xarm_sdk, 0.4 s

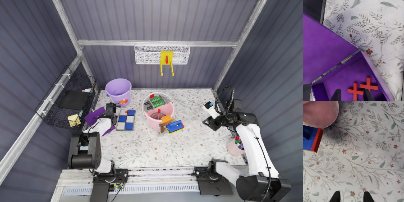R 238 -271 230, 47 34 -81, 56 -83 -3, 28. L 348 376 99, 50 44 -75, 11 -89 -44, 28. Camera -141 71 878, 64 -2 -76, -2 -100 1
right.set_servo_cartesian([238.5, -271.3, 230.3, -178.0, -35.5, 32.8])
right.set_gripper_position(258)
left.set_servo_cartesian([348.2, 375.6, 98.8, -149.3, -29.8, -9.3])
left.set_gripper_position(258)

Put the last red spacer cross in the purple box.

right.set_servo_cartesian([238.7, -271.3, 230.5, -178.0, -35.5, 32.9])
right.set_gripper_position(260)
left.set_servo_cartesian([372.0, 315.3, 110.4, -163.6, -37.9, -7.8])
left.set_gripper_position(268)
